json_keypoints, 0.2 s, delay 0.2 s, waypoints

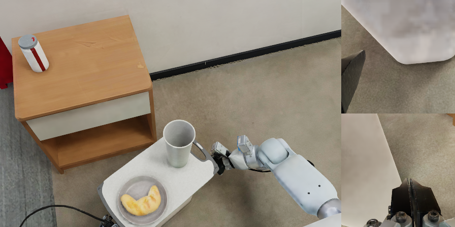R 501 -167 41, 36 74 -57, 80 -56 -21, 3. L 389 119 34, 40 -64 -65, -91 -35 -21, 85. Camera 92 77 1134, 51 -18 -84, -34 -94 0
{"right": {"points": [457.9, -255.3, 109.5, 492.2, -160.6, 43.2, 510.4, -173.3, 38.5]}, "left": {"points": [340.9, 196.2, 112.7, 341.0, 100.5, 23.4, 436.4, 137.3, 45.4]}}

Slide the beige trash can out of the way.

{"right": {"points": [453.7, -245.7, 108.5, 488.0, -151.3, 41.9, 505.7, -163.5, 37.3]}, "left": {"points": [342.9, 189.7, 112.2, 343.4, 94.2, 22.9, 437.8, 130.5, 44.6]}}
